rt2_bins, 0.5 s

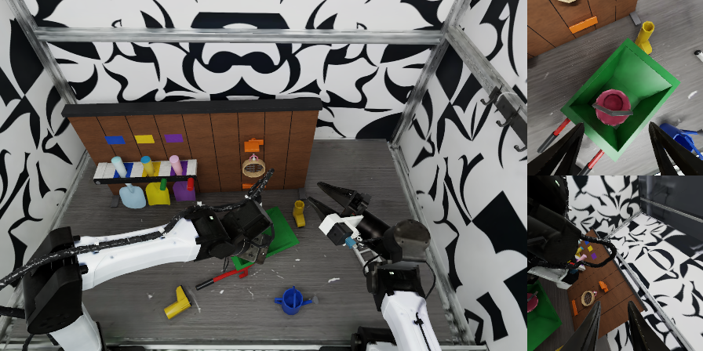R 253 -180 342, 59 79 17, 38 -45 81, 37. L 255 -32 134, 47 -21 -86, -37 -93 2, 89. Camera -127 -58 870, 63 -2 -78, 0 -100 2

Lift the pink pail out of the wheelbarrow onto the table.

0 126 124 129 126 124 132 152 128 128 128 128 129 127 18
